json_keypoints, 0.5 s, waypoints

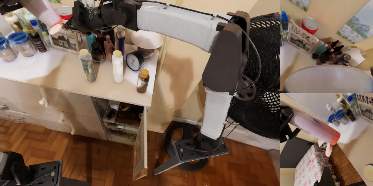R 380 129 291, 32 86 -39, 47 -50 -73, 0. L 437 227 349, 76 -37 -53, -8 -86 50, 72. Camera -82 5 557, 55 -18 -82, -18 -98 9
{"right": {"points": [341.4, 25.0, 337.3, 375.6, 133.7, 298.3, 384.9, 123.7, 283.7]}, "left": {"points": [344.9, 272.1, 412.1, 433.1, 187.9, 371.8, 440.0, 266.7, 325.9]}}

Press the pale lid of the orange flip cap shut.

{"right": {"points": [340.3, 31.7, 340.9, 372.3, 142.1, 305.2, 381.7, 132.8, 290.3]}, "left": {"points": [346.7, 272.7, 409.3, 435.8, 206.2, 357.7, 439.3, 249.9, 332.3]}}
